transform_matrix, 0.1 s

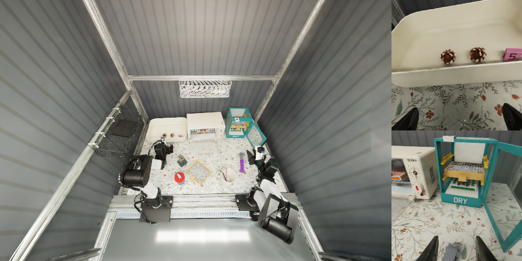R 287 -345 150, 97 16 -19, 17 -98 3, 43. L 399 306 74, 90 11 -43, 6 -99 -11, 93. Camera -115 49 882, 63 0 -77, -1 -100 -1
right matrix: 0.180 0.174 0.968 0.287 0.066 -0.984 0.165 -0.345 0.981 0.035 -0.188 0.150; gripper: 0.043
left matrix: 0.441 0.064 0.895 0.399 -0.074 -0.992 0.107 0.306 0.895 -0.113 -0.432 0.074; gripper: 0.093

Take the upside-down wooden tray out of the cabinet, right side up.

right matrix: 0.181 0.011 0.983 0.322 0.001 -1.000 0.011 -0.343 0.983 -0.001 -0.181 0.135; gripper: 0.044
left matrix: 0.440 0.064 0.896 0.399 -0.074 -0.992 0.107 0.306 0.895 -0.113 -0.432 0.074
